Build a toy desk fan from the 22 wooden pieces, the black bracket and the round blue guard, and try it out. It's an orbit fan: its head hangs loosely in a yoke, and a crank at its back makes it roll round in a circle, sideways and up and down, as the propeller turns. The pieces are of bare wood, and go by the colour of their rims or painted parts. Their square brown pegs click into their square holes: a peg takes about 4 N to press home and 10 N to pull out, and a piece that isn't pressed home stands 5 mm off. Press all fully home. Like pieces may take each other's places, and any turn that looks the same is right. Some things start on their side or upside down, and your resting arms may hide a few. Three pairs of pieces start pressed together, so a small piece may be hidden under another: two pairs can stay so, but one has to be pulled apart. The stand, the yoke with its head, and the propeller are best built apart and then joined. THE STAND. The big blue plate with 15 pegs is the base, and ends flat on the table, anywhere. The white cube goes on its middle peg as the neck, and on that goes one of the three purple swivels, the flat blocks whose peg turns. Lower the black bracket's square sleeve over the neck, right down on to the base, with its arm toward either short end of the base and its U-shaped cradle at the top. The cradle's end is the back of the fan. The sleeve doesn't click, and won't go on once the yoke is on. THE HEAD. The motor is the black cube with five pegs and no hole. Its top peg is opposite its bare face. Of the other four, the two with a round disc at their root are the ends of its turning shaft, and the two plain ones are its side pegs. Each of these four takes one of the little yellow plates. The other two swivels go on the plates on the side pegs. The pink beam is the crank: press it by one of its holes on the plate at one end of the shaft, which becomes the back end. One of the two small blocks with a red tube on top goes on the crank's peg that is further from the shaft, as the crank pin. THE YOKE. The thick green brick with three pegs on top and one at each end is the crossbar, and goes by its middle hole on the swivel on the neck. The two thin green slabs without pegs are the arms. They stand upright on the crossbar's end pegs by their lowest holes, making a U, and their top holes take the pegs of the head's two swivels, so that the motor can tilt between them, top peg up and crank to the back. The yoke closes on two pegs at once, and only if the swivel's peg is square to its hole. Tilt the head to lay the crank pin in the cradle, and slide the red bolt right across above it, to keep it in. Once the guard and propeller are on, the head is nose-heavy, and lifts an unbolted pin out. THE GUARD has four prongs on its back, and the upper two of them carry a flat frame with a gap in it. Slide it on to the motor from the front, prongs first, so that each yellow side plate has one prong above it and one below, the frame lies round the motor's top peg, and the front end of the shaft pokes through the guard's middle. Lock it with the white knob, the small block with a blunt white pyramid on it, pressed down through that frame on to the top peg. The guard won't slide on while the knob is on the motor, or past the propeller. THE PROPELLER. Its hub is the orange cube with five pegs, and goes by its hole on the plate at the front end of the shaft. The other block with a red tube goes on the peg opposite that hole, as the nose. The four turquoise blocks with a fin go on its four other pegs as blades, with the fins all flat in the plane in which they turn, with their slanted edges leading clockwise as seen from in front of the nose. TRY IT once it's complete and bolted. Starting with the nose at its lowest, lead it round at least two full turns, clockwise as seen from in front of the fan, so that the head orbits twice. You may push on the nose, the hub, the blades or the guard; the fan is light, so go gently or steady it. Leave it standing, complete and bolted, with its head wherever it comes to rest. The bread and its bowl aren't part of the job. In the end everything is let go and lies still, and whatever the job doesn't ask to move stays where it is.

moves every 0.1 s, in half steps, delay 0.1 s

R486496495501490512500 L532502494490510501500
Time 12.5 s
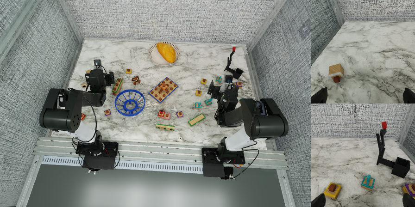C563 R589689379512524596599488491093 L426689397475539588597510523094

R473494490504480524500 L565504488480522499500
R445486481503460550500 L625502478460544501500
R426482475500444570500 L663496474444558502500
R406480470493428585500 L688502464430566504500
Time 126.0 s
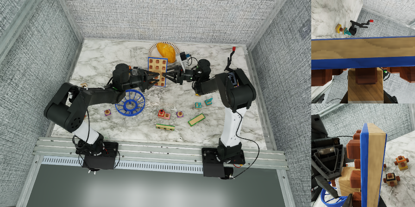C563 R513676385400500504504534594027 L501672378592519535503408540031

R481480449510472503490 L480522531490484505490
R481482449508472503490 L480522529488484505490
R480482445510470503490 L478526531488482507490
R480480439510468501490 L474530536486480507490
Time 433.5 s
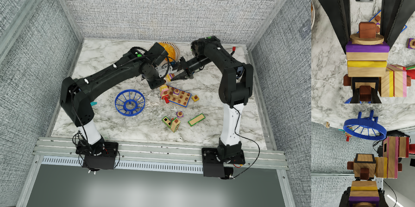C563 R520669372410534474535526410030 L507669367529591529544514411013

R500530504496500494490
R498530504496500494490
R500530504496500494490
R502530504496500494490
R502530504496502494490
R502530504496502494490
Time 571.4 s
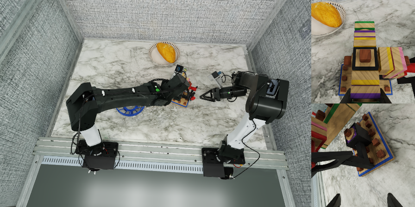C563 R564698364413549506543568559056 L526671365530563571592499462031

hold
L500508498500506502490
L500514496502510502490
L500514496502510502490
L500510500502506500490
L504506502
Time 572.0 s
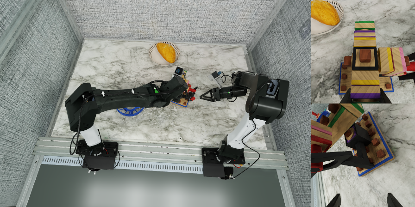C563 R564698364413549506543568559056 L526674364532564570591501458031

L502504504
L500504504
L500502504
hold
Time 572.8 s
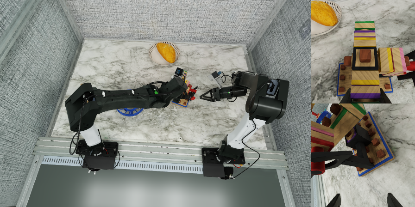C563 R564698364413549506543568559056 L526675364534563570590500457031

hold
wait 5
L504500498500494500490
L508500495500486500490
L508500495500488500490
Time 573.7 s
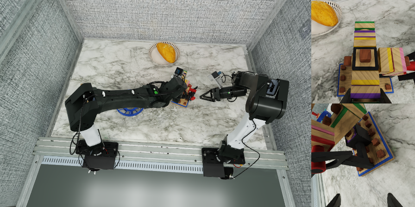C563 R564698364413549506543568559056 L526675364533563571591499458031

L506500500500488502490
L506504500500492502490
L504508500500494504490
L504508500500496504490
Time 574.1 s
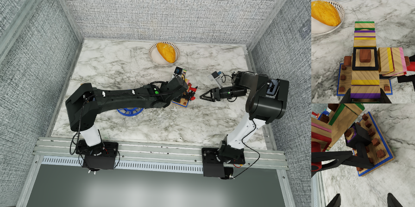C563 R564698364413549506543568559056 L526674364532562572592498461031

L504508500500496504490
L504506500
L504502500
hold
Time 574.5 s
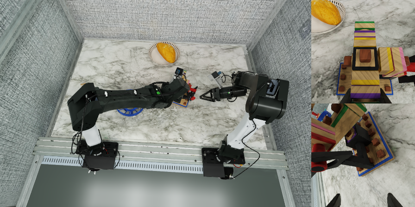C563 R564698364413549506543568559056 L527675364530563572593499462031

hold
hold
hold
hold
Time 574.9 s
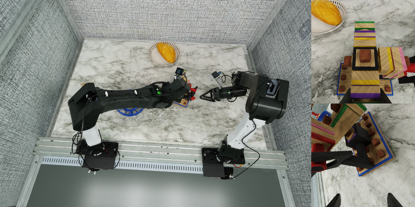C563 R564698364413549506543568559056 L527674364529562572593499463031

L500502498
L500504496
L500506496
L500508498
L500508498
L498510500
L500512500
L500514500
L500512500
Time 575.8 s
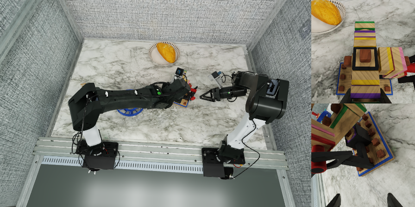C563 R564698364413549506543568559056 L527675364529563572593500463031

L498510500
L498508498
L498508500
L498508498
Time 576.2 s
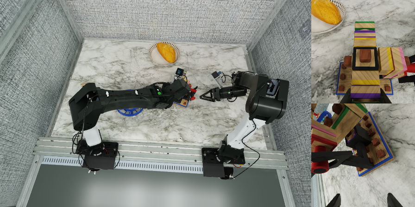C563 R564698364413549506543568559056 L527675364529563572593500463031

L498508498
L496508498
L498506498
L496506498
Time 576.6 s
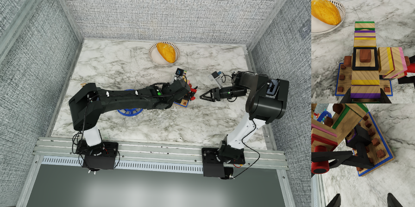C563 R564698364413549506543568559056 L527675364530562573593499463031

L496506498
L496506498
L496506496
L498506496
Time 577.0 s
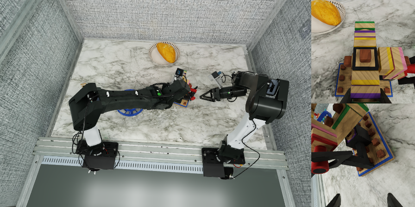C563 R564698364413549506543568559056 L527675364530561573593499463031

L496506496
L496506496
L496506496
L496506496
L496506496
L496506496
L498506498
L498506498
L498504498
L498504496
L498504496
L498504498
L496498496
L494490492
L494490494
L498490496
L500490500
L504486504
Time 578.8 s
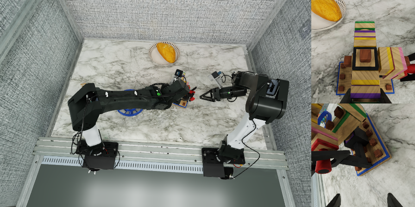C563 R564698364413549506543568559056 L526677363528564571593501463031

L504488504
L504488504
L504490504
L504492504
L504492504
L504494504
L504494504
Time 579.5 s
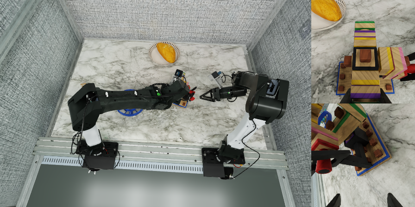C563 R564698364413549506543568559056 L526677363528564571593501463031

L504496504
L506496504
L506494504
L506494504
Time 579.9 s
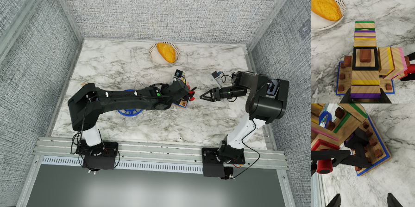C563 R564698364413549506543568559056 L525677363529564572593500463031

L506494504
L506494504
L506494504
L504494504
L504494504
L504494504
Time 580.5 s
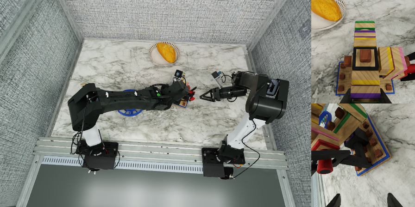C563 R564698364413549506543568559056 L526677363529563572593501463031

L504492504
L504492504
L506492504
L506492502
L506494502
L504494502
L504494504
L504494502
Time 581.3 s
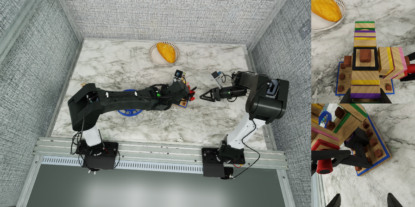C563 R564698364413549506543568559056 L526677363529563572593500463031

L504496502
L504496500
L504496500
L502498500
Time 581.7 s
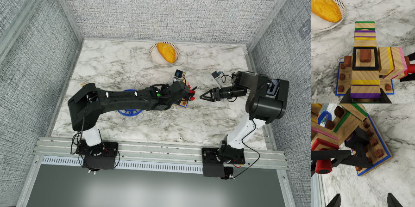C563 R564698364413549506543568559056 L526677363529562572593500463031

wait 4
L502498500500498500490
L500498500500494500490
L500502500
L500506502
L496524496496498506490
L489542491493500512490
L479572479483502523490
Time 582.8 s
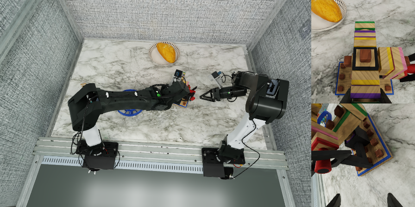C563 R564698364413549506543568559056 L526677363529562573593499464031

L466600468476504534490
L458612463472506538490
L451618457469508542490
L449614459471508542490
L451614459470508540490
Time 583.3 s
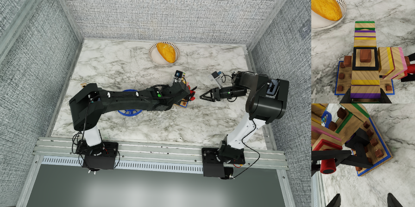C563 R564698364413549506543568559056 L526678363528563573594499465031

L451614459470508540490
L451614459470508540490
L473564478483502523490
L494516496496498506490
L492518497496498506490
L492522495495500508490
L492522495495500508490
L492522495495500508490
L492522495495500508490
L492522495495500508490
L492522495495500508490
L492522495495500508490
L492522495495500508490
L492522495497500508490
L494520494497500508490
L492520495497500508490
L494518494496502506490
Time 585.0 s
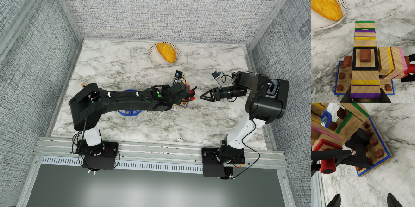C563 R564698364413549506543568559056 L526678363527562573594500466031

L494518494496502506490
L494518494496502506490
L498506498498502502490
L502492504502500498490
R500480494511492489516 L502494502
R497458488525482478516 L502494502
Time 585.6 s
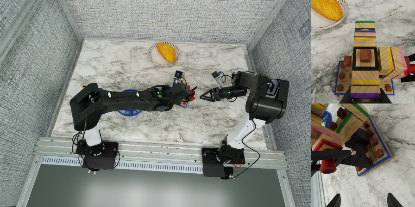C563 R565698364413549506543568560063 L526678363527562573594499466031

R495418478549464457524 L502496500
R492390470570450439516 L502496500
R480378467584444427515 L502496500
R472384466585444422507 L502496500
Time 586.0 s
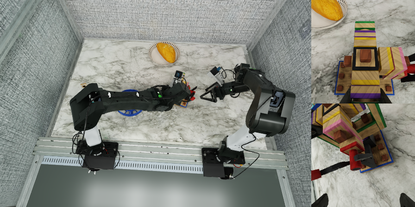C563 R562680361426567511541531586090 L526678363527562573594499466031

R471448480555464444500 L502496500
R476506502526482466500 L502496500
R495538516505498482500 L502496502
R503538520499502488500 L500496502
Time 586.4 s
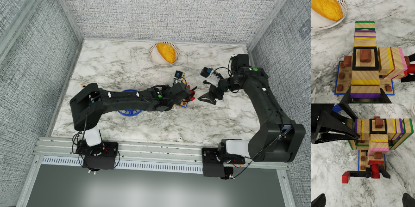C563 R556672356440578517529502596093 L526678363527562573594499466031

R503518518502504494500 L502496500
R501510516 L502496500
R499508512
R499510508 L500496502
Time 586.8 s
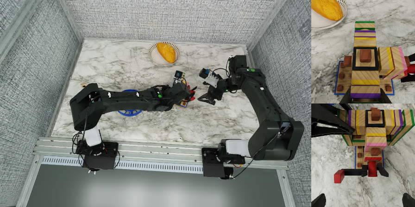C563 R557674357441579518530500595093 L526678363527562573594499466031

R498508506
R500508504
R500504502
hold
